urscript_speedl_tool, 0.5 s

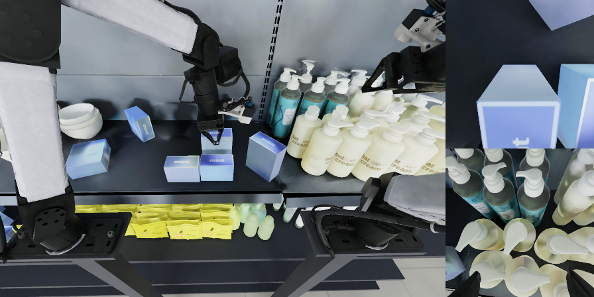R 355 160 385, -11 75 66, 99 7 9, 76. L -16 324 418, 16 99 1, 2 1 -100, 39. Camera 404, 1 66 75, 100 -1 0

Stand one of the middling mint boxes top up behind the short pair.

speedl(in_tool([0.000, 0.000, 0.000, 0.00, 0.00, 0.00]), a=5) # right
rq_move(46) # right
speedl(in_tool([-0.001, 0.000, 0.001, 0.00, 0.00, 0.00]), a=5) # left
rq_move(56) # left
